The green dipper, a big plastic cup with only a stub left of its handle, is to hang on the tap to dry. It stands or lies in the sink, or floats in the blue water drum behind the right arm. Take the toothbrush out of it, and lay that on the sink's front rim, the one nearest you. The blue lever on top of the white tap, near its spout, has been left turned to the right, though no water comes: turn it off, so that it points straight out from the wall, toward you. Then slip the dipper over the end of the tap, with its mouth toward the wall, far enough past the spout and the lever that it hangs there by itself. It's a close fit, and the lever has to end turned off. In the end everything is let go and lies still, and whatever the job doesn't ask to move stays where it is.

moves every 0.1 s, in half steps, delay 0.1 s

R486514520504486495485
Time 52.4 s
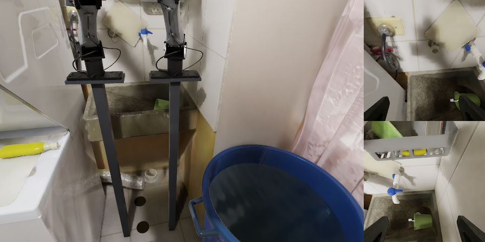C533 R494499523483555582598503518092 L398518507487552584599498516092

R474530541508472493485
R461540555510460489478
R449548556508452488484
R444548553510448487478
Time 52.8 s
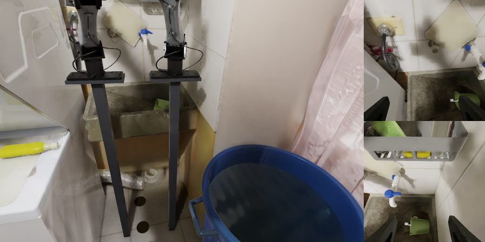C533 R492504530478552582596498528066 L398518507487552584599498516092

R439548549514446489484
R437544545516444490478
R436548543516444490484
R432550541516444490478
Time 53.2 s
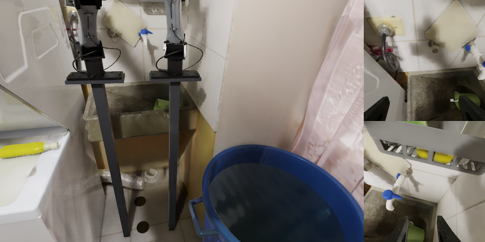C533 R486513540462549578587489549036 L398518507487552584599498516092

R431552538516444490485
R432554536519446489482
R433556535520446490488
R433560530519446492491
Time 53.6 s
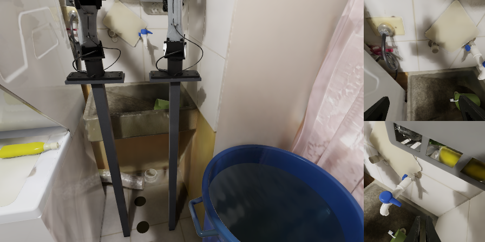C533 R478522548447546571571479567006 L398518507487552584599498516092

R432560527519446492500
R447540513513460495500
R448538511515462496500
R448530517521462497500
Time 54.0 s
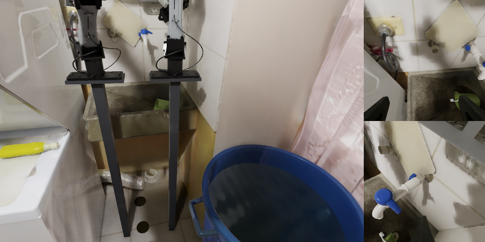C533 R471533554435544562555471578000 L398518507487552584599498516092

R450536516517464497500
R456534513513470500500
R460516514515476501500
R464512512513480502500
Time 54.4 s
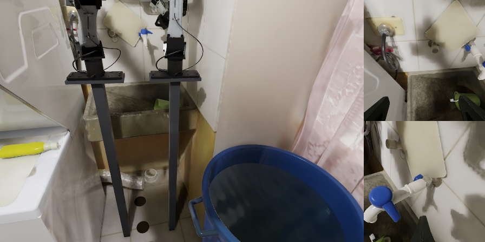C533 R465541556428542555543464583000 L398518507487552584599498516092

R466510511508484502500
R473506511507486503500
R475504510507488503500
R475500510507488503500
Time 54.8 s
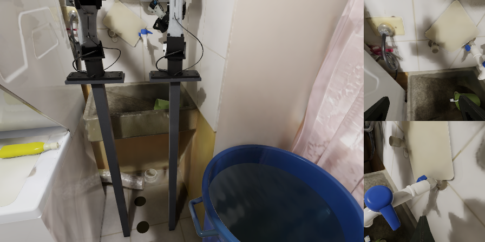C533 R463545558426542553538462584000 L398518507487552584599498516092

R476500509505488503500
R475500510505488503500
R477496511507490503500
R479488512509490504500
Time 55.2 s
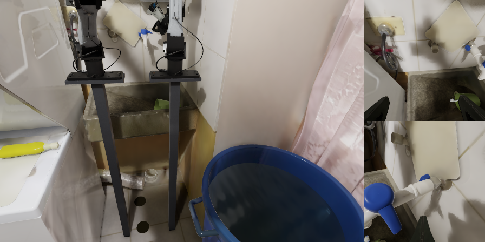C533 R461548558425542551536461585000 L398518507487552584599498516092

R482484509507492503500
R483484508505492504500
R483484508505492504500
R485484508505492504500
R485484508505492504500
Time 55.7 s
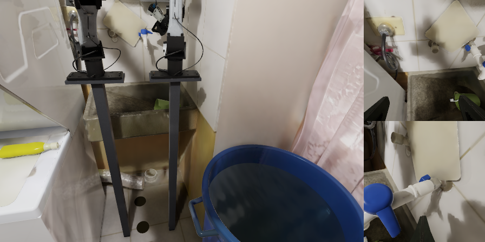C533 R461548558424541551536460585000 L398518507487552584599498516092

R487486505505494503500
R492490503
R496494503
R498496504
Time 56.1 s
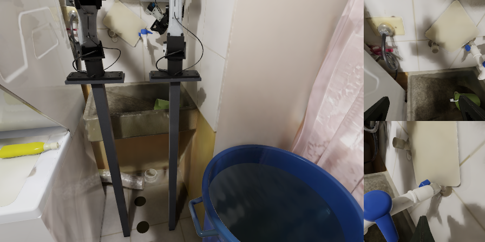C533 R459547559423539550534459585000 L398518507487552584599498516092

hold
hold
hold
R489518504
R479536508
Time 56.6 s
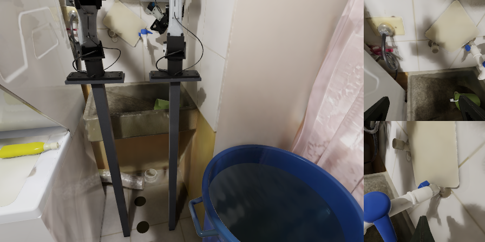C533 R458546560422538550533458584000 L398518507487552584599498516092

R487542485493504497500
R504538460486510493500
R520526443483520490500
R525510437486528487500
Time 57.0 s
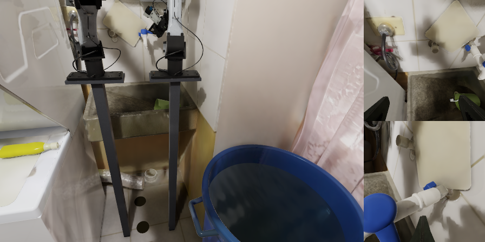C533 R456551557422540549532458585000 L398518507487552584599498516092

R523500442487538485500
R514502442483544485500
R506508445477548487500
R507518448475554488500
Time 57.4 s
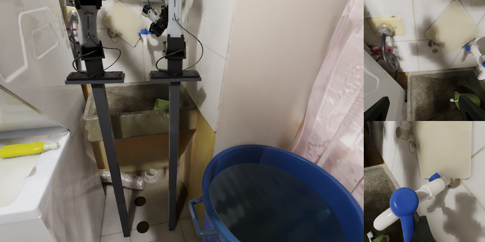C533 R457549550434547559541457580000 L398518507487552584599498516092

R506526450472556489500
R501530447472558489500
R491532449475552492500
R484532450477544498500
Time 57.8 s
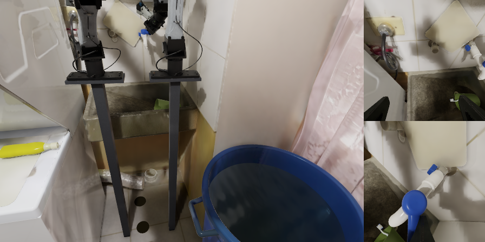C533 R457547545456556570558458570000 L398518507487552584599498516092

R487534458479528501500
R488534464482512505500
R510526447485502504500
R529518425487498505500
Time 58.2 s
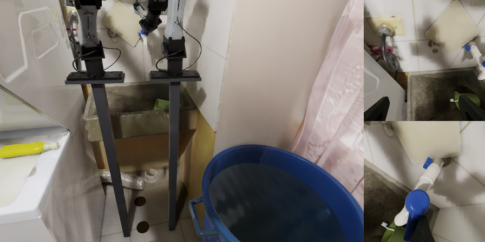C533 R456547543469559575568459561000 L398518507487552584599498516092

R527518429488496503500
R524540445490494498500
R522566453487492490500
R526584450486492482500
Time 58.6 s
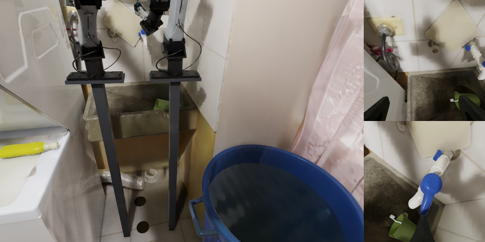C533 R458550534466563570566463566000 L398518507487552584599498516092

R521588461487490481500
R515596472487486476500
R514608471484484473500
R515584474486488478500
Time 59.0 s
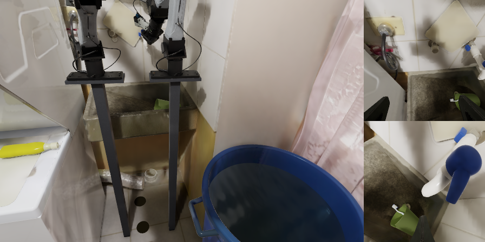C533 R459562531467570564558462572000 L398518507487552584599498516092

R511580472488488479500
R506584474488486479500
R506602468484482473500
R514582467486488478500
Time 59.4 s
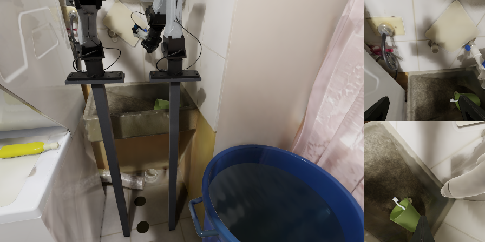C533 R458574529469576557548461578000 L398518507487552584599498516092

R515578469489488477514
R513580473490486475510
R513598468485484471505
R516570476491488476500
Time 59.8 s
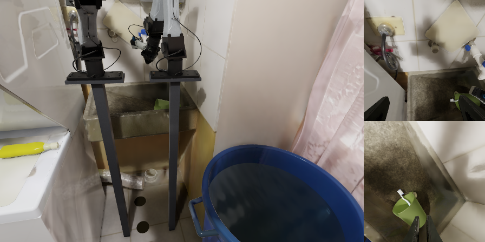C533 R457587526471583548537463585011 L398518507487552584599498516092

R510562487495488478509
R507564494498488477510
R510582489493486472505
R514560489495490478500
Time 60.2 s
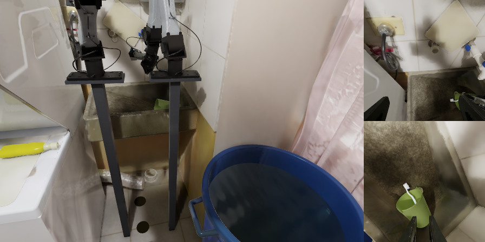C533 R456600523475588540526466590018 L398518507487552584599498516092

R514558493497490479510
R510564498499486479510
R510582494494484475500
R516562490495488478500
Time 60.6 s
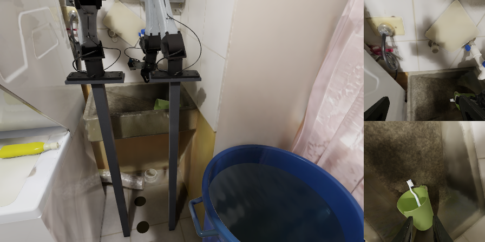C533 R455611521480592535515468593028 L398518507487552584599498516092

R515558496497488479510
R514564504497486479510
R514582502494482475500
R517560497495486478500
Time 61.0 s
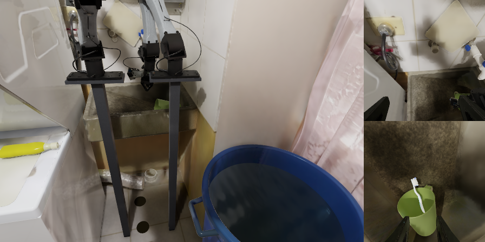C533 R455623521484594529505471596037 L398518507487552584599498516092

R518560500495486478500
R518566504493484477500
R520578505490484475500
R524562496491486478500
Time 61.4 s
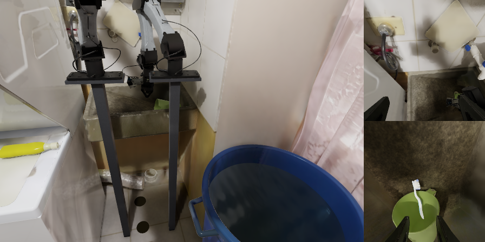C533 R454635523489596524495475597037 L398518507487552584599498516092

R522550500495490482500
R522544501498492486500
R524542500498494486500
R527538495496496485500
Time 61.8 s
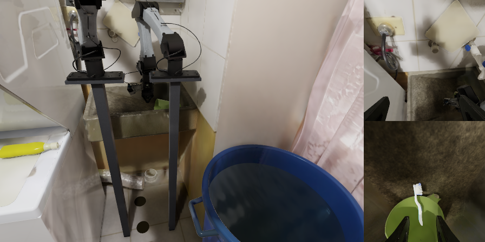C533 R454644524492597521488478597037 L398518507487552584599498516092

R526530497496498485500
R526524497497500488500
R526522497497500488500
R527522495497500488500
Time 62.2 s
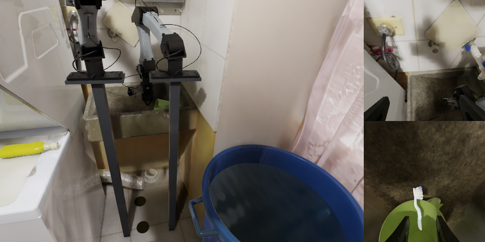C533 R454648525494598520485479597037 L398518507487552584599498516092

R528520493497500488500
R528520493497500488500
R528516491496500489500
R528510491498502490500
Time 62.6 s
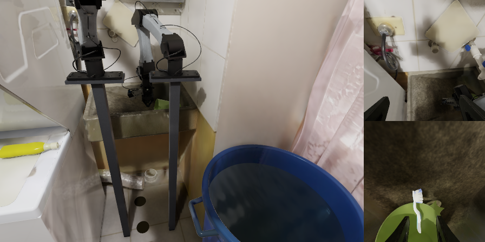C533 R454651526495598520483480596037 L398518507487552584599498516092

R527506489498502490500
R527504489498502490500
R528504491498502490500
R527504489498502490500
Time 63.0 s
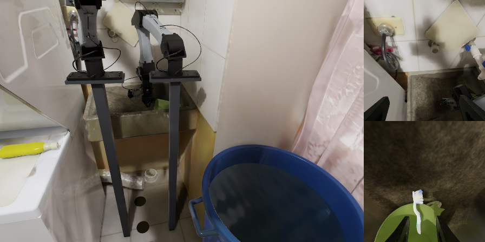C533 R454651526495598519482480596037 L398518507487552584599498516092

R525504490497502492500
R521504488497502492500
R517504488498502495500
R511504490
